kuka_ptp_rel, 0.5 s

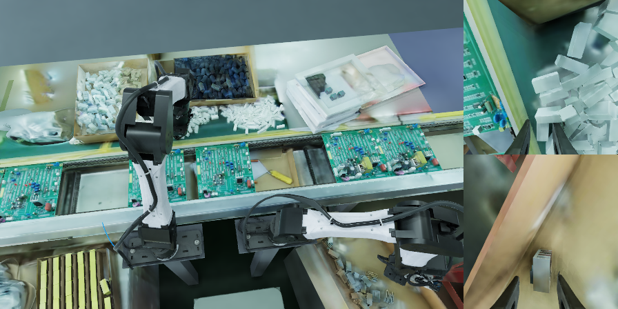R joints -107 152 71 10 -3 24, -118 -581 34, -4 -35 -94, -76 62 -20, 36. L joints -13 117 80 -54 -10 -87, 368 111 265, 3 18 -98, 97 -25 -2, 21. Camera -202 3 1106, 49 -7 -87, -12 -99 1

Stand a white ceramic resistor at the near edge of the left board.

R: PTP_REL {A1 0.00, A2 0.05, A3 0.00, A4 0.13, A5 0.01, A6 0.00}
R: GRIP(11.6)
L: PTP_REL {A1 0.15, A2 -0.43, A3 0.17, A4 -0.14, A5 0.31, A6 0.38}
L: GRIP(3.2)
